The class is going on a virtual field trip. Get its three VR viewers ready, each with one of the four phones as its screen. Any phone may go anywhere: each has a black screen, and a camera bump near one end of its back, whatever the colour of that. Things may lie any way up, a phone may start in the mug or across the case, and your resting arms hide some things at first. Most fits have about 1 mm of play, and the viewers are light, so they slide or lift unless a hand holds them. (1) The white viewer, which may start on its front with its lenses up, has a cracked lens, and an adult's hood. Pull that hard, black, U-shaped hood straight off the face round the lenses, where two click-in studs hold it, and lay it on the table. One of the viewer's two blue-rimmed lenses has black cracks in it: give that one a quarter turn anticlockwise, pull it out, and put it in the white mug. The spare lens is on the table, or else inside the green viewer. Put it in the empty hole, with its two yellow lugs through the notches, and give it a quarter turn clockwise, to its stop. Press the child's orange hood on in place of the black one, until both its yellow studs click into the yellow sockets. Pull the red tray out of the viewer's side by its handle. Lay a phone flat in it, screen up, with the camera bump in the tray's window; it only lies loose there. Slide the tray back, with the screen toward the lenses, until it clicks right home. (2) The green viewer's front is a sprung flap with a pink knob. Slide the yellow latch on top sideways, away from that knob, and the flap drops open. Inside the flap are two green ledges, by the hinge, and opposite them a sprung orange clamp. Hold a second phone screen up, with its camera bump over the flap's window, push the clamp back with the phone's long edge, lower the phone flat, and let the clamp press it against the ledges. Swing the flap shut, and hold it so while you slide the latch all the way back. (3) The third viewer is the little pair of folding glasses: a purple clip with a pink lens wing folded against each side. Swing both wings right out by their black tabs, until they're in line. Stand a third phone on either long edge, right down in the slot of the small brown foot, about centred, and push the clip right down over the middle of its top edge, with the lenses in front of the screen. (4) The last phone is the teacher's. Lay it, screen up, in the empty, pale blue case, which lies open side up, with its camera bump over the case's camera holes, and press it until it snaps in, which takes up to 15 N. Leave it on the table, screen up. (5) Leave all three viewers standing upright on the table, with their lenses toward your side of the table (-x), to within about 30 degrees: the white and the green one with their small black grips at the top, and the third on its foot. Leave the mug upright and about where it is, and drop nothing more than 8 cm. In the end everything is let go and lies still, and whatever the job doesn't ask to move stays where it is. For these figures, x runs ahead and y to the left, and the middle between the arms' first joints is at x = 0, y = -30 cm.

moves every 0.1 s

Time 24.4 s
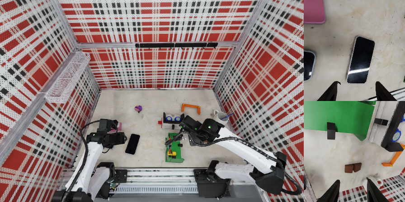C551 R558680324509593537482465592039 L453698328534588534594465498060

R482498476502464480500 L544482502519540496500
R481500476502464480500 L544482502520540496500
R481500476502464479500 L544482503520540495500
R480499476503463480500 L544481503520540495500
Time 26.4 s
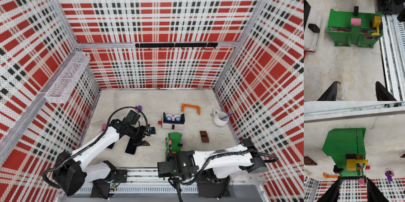C551 R531686298501588548400497506039 L496686321566575495497496400060

R505499503502499497500 L511490502502504494500
R505500502 L510491503502503494500
R503500501 L507494503502502496500
R502500500 L504496502501501497500
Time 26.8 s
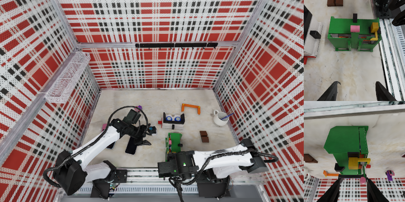C551 R532686299502587549400500505039 L498684322569572494494498400060

L502498501
hold
hold
hold
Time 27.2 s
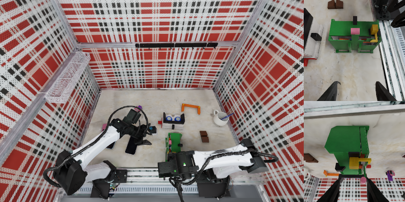C551 R532686299503587549400500505039 L499683322570571494494498400060

hold
R499503501
R497505503
R497509505500500501500
R496511506
R496512506
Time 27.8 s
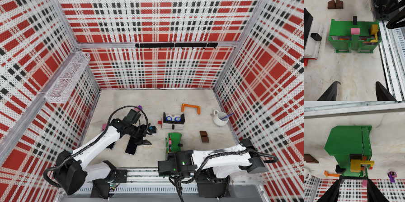C551 R533688300504587549400502506039 L499683322570571494494498400060

R495511507
R495510507501499503500
R495510507501499503500
R494509507501499503500
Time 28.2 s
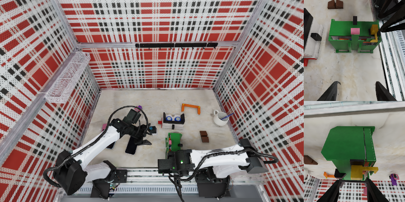C551 R534693303505587549400503506039 L499683322570571494494498400060

R494509507501500503500
R495509507501500503500
R496510507
R497508506
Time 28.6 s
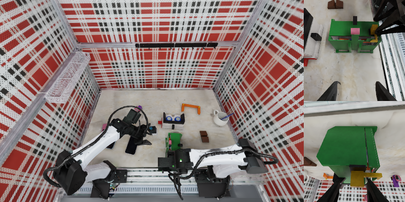C551 R534696305506587550400503507039 L499683322570571494494498400060

R497505505
R496502503
R495500501
R496500501
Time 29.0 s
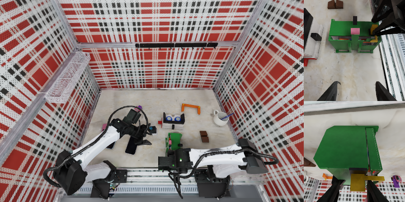C551 R534697306505586550400503506039 L499683322570571494494498400060

R496499500
R496499500
R497499500
R497499500
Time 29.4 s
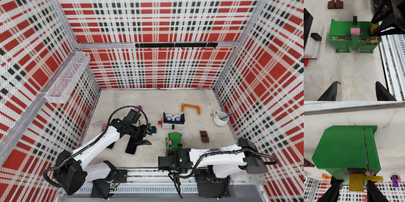C551 R534697306504586550400501506039 L499683322570571494494498400060

R498499500
hold
hold
hold
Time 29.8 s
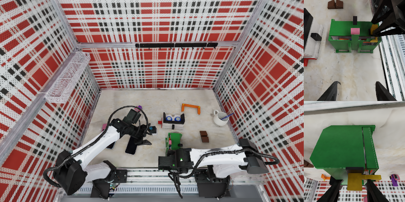C551 R533697306503586550400500506039 L499683322570571494494498400060

hold
R500500499500501499471
R500500499500501499471
R500500499500501499485
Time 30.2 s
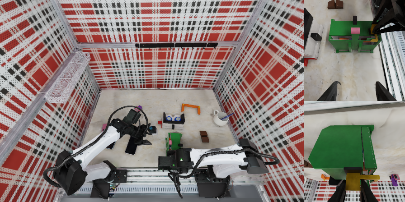C551 R533697306503586550400500506019 L499683322570571494494498400060

R501500499500501499491
R500500499500500499491
R501500500500500499491
R500504498
R499508497499501500490
R501506494499501499490
R503505491499502498490
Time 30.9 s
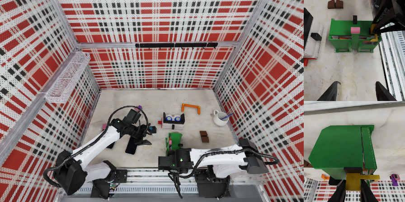C551 R533697305503586550400500506019 L499683322570571494494498400060

R502506488
R501506487
R502506489
R502506492499500499490
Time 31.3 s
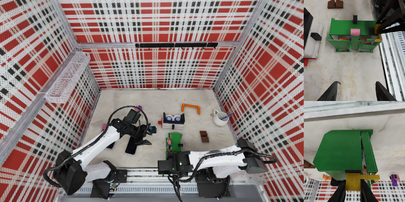C551 R533697303504586551400500507019 L499683322570571494494498400060

R502503495
R502501497
R501501497
R500500497
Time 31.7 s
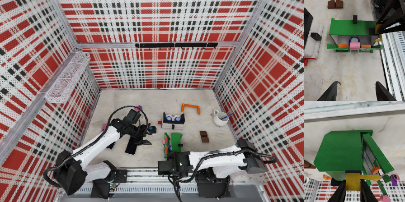C551 R533697302504586550400500507019 L499683322570571494494498400060

R500500497
R500500497
R501500497
R501500497
